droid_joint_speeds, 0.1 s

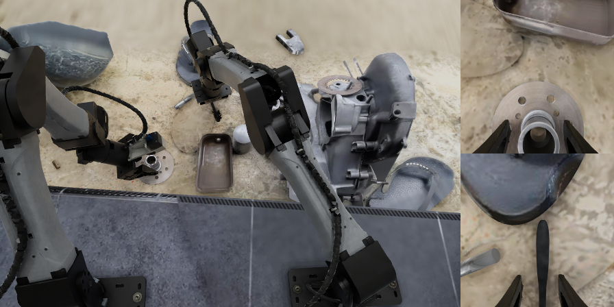R joints 24 173 143 -45 2 8, 534 9 14, 24 8 -97, 28 -96 0, 39. L joints 8 138 56 -7 39 88, 325 168 26, 10 -62 -78, -99 -16 1, 57. Camera 5 -4 775, 41 -5 -91, -5 -100 3

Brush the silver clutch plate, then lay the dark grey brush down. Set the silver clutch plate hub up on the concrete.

[0.00, 0.02, 0.04, -0.02, 0.00, -0.01, 0.58, 0.01, 0.02, 0.03, -0.07, -0.04, 0.02, 0.39]
